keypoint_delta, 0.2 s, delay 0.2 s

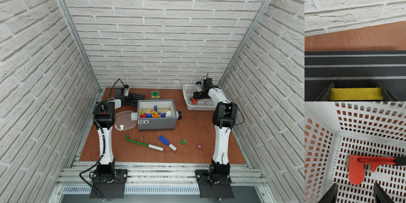R 402 778 726, -9 86 50, 98 0 18, 56. L -197 808 747, 23 59 78, 96 -3 -26, 64. Camera 865, 1 76 65, 100 -2 0

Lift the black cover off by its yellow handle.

R500500500496499499504499501 L512524523503481508531474513
